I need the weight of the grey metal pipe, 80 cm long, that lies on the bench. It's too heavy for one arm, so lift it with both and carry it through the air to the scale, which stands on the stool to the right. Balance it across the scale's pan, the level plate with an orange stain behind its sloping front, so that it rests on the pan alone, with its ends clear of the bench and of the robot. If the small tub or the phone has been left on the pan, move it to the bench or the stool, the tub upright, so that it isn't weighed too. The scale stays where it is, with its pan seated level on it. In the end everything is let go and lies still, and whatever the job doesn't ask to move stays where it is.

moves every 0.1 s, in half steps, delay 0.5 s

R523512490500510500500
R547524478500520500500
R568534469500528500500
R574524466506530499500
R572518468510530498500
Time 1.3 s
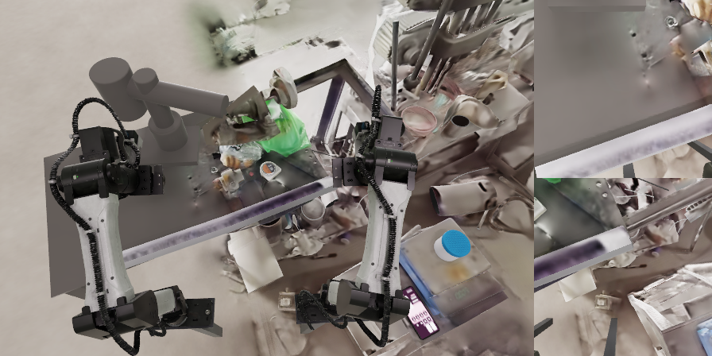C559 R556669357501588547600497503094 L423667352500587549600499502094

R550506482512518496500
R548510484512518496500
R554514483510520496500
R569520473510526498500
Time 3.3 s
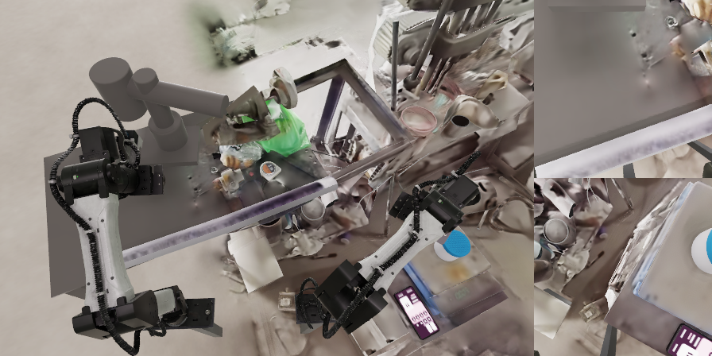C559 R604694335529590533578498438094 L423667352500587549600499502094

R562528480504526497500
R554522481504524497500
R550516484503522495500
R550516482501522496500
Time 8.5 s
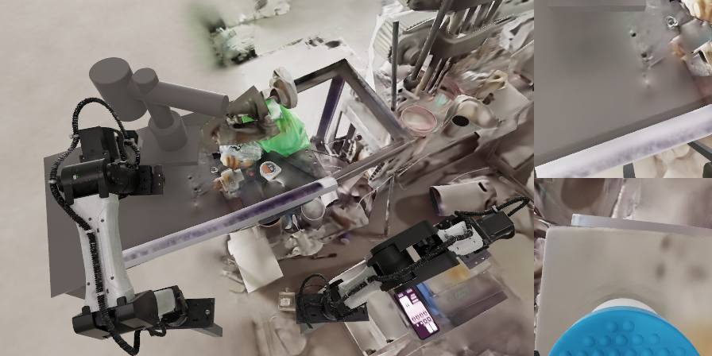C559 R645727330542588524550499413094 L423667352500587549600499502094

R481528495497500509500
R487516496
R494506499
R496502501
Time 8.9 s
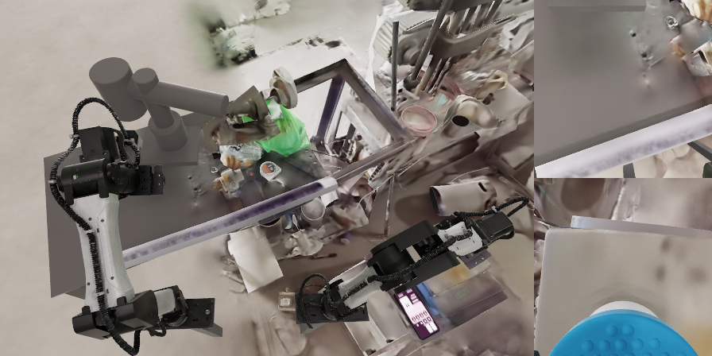C559 R645727330542588523550499413094 L423667352500587549600499502094

hold
hold
hold
R498500500500500500495
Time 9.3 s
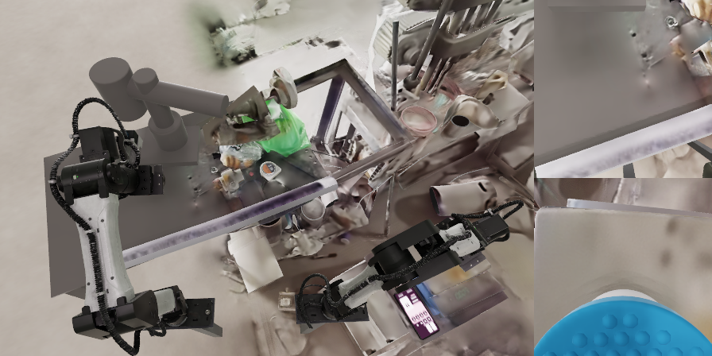C559 R643731329539589522549500413094 L423667352500587549600499502094

R498500500500500500495
R500500502500500500490
R500498502500500500490
R500498502500500500490
R500498502500498498490
R500498502500498500490
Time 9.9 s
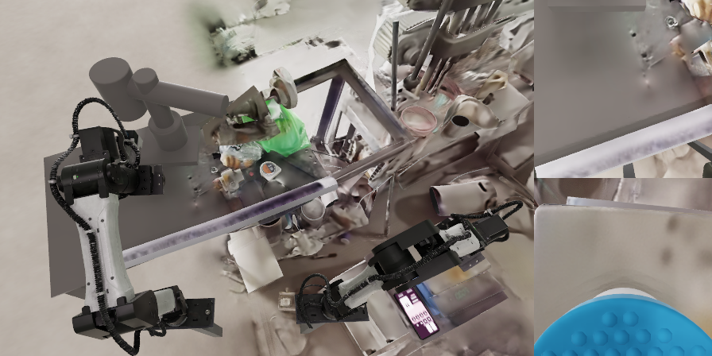C559 R643731329539589522549500413090 L423667352500587549600499502094

R500498502500498500490
R500498502500498500495
R500498502500498500495
R500498502500498500495
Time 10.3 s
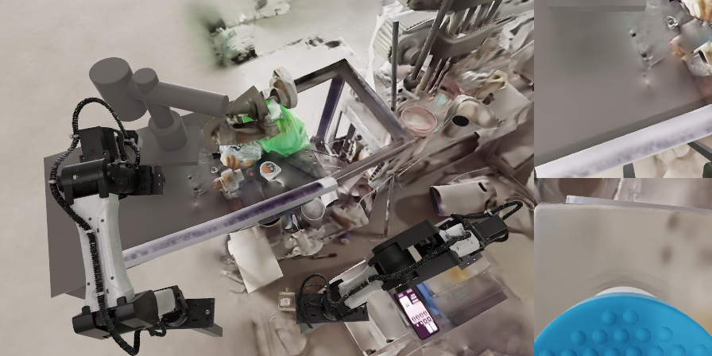C559 R643731329539589522549500413078 L423667352500587549600499502094

R500498502500500500505
hold
hold
R502484502
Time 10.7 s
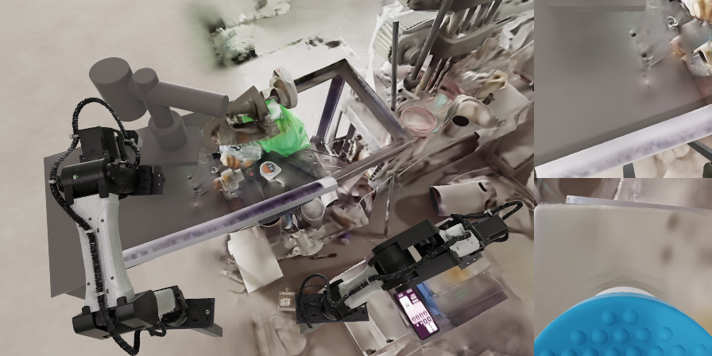C559 R643731329539589522549500413078 L423667352500587549600499502094

R500470502
R500440502
R502410502
R507416503
R502434502503500493500
R496456499
R496462499
R500462500503500493500
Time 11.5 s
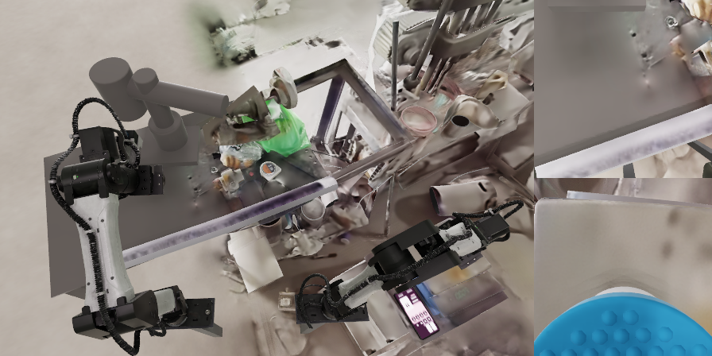C559 R642728329536591521549500413078 L423667352500587549600499502094

R502460502503500491500
R505462503503500491500
R507470503503500493500
R507484503
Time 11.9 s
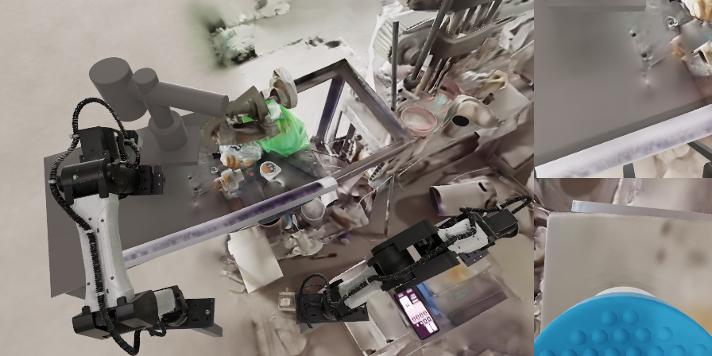C559 R642725329536591521549500413078 L423667352500587549600499502094

R502498502
hold
hold
R478492516500492500500
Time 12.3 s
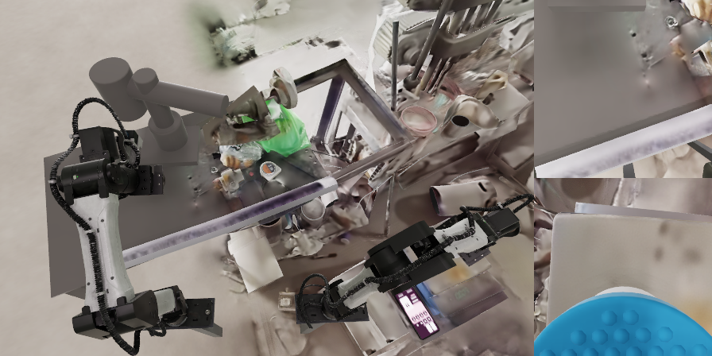C559 R642720329539590522549500413078 L423667352500587549600499502094

R455482533500486500500
R434474547500480500500
R425474548498478500500
R419484541497480505500
R435504522495486509500
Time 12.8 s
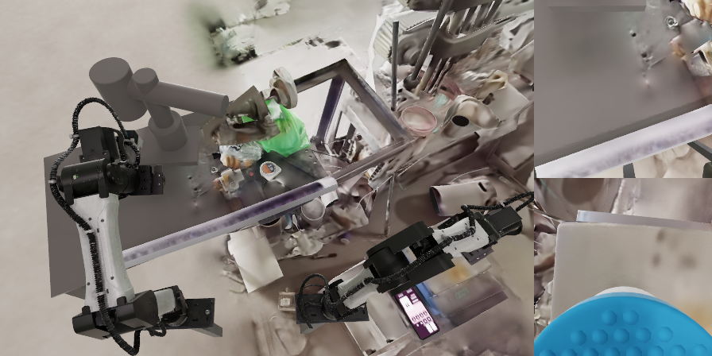C559 R643720330539589522550500413078 L423667352500587549600499502094

R432512519493486509500
R429512523493486509500
R418506533493482507500
R435506524495488507500
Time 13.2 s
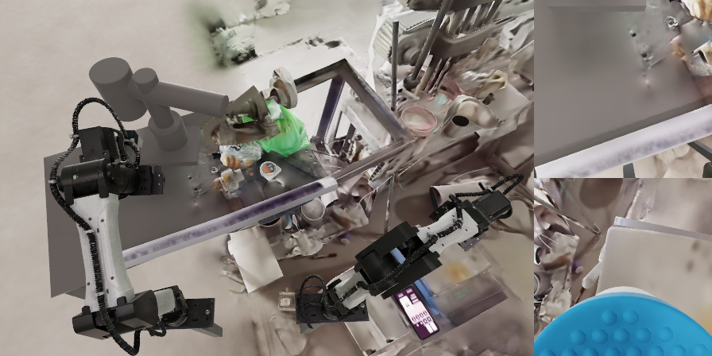C559 R633711340540587529560499420078 L423667352500587549600499502094

R437510522495490507500
R435518522493490507500
R424518532493486505500
R437520524493488505500
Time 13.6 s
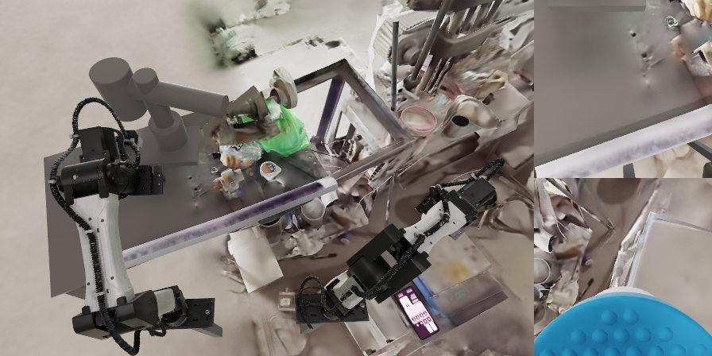C559 R623708347535588533569499427078 L423667352500587549600499502094

R441520521495490505500
R441524521495492505500
R430526529492488503500
R441524523492490503500
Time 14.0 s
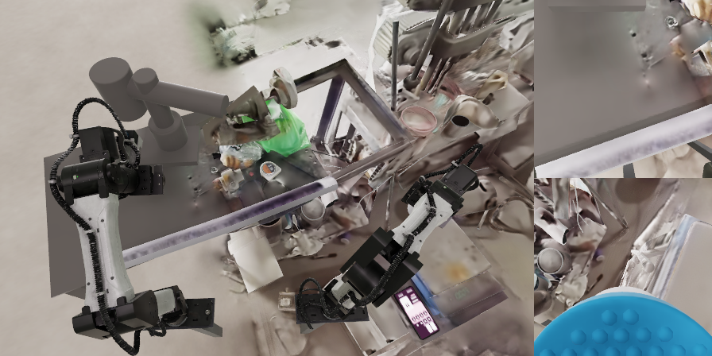C559 R613705354531588536576500435078 L423667352500587549600499502094

R445524523494492503500
R445524523494492503500
R436524532494488501500
R446524527494490501500
